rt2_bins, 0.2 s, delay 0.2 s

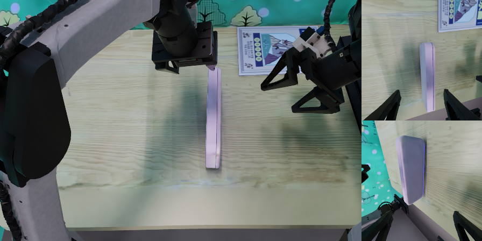R 312 -151 125, 2 71 -71, -2 -71 -71, 92. L 356 12 159, 21 -21 -95, -6 -98 21, 65. Camera -109 -3 690, 55 6 -84, 3 -100 -4

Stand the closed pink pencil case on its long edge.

1 128 128 128 128 128 128 0 128 128 128 128 128 128 74
